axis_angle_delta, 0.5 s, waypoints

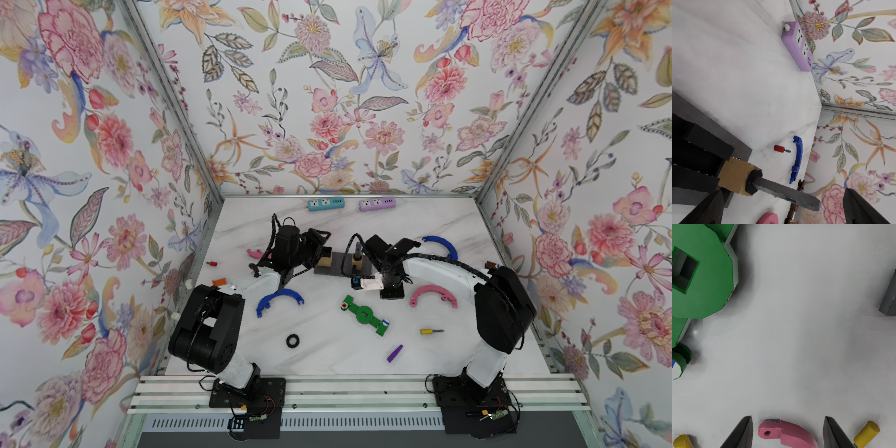R 266 -101 74, 11 -6 -99, 99 1 11, 40. L 401 102 147, 67 -61 -43, 30 -31 90, 68. Camera -128 70 892, 63 -1 -77, -1 -100 0

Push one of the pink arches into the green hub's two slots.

right position: 2.0 -10.3 -0.9; rotation: -0.43 -0.01 0.90 39.2; gripper: 4.0
left position: 0.0 0.0 0.0
